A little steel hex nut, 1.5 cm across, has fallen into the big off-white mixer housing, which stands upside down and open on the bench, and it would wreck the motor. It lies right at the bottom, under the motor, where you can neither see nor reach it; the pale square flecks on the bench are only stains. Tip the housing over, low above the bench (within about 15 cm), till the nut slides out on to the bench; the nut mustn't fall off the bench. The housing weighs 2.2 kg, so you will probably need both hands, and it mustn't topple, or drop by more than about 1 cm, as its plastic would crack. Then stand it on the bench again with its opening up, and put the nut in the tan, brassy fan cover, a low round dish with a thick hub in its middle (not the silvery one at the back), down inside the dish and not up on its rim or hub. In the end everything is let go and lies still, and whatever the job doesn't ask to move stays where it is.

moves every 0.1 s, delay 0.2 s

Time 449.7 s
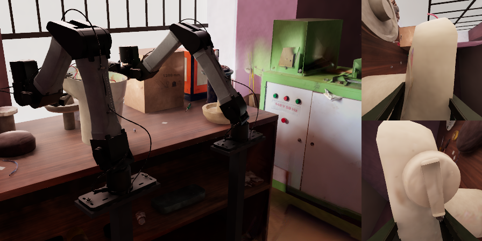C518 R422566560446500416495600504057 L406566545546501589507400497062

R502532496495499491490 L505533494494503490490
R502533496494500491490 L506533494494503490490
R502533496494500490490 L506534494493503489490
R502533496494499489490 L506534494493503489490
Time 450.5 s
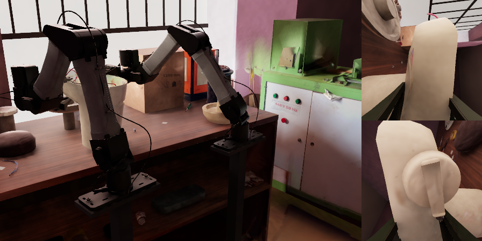C518 R422569560446500416495600503057 L406569545546500589506400497062

R501527497495500491490 L505528494494503491490
R502528496493500488490 L505529494493503488490
R502527496494500490490 L505528494493503490490
R501522497496500492490 L505523495495503492490
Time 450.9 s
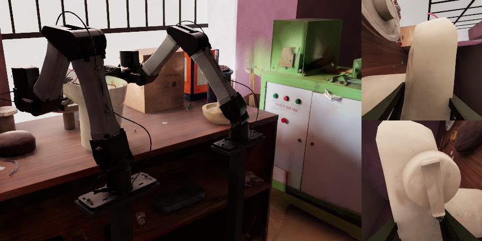C518 R422570560446500416494600504057 L406570544547500588506400497062

R501514498497500495490 L505514496497502495490
R501511499 L505511497498503497490
R501511499 L505511497498503497490
R501511499499500497490 L505510497498503497490
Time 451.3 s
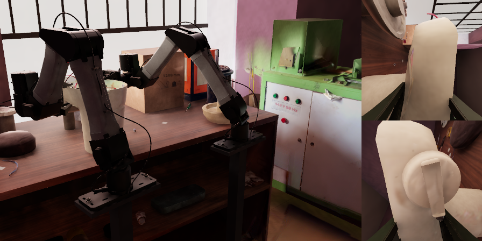C518 R422573560446500416500600500057 L406574544547500588501400500062

R501511499 L505511497498503497490
R501510499 L505510497498503497490
R501510499 L505510497499503498490
R501510499 L505509497499503498490
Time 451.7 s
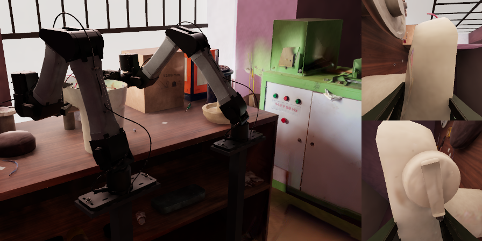C518 R422573560446500416500600500057 L406574544547500588501400500062

R501510499 L505510497499503498490
R501510501499500499514 L502510497499502498514
R500510503500500500505 L500509498
R500511503 L500509498499502499496
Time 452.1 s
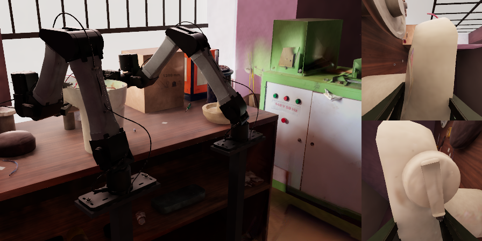C518 R422573559446500416500600500057 L406574544547500588500400500063

R498507504500501500506 L494501502502498504500
R498506505500502500508 L492500503503496506504
R497504505501502501515 L492501503503496506517
R497500505502502502511 L491499504504495507515
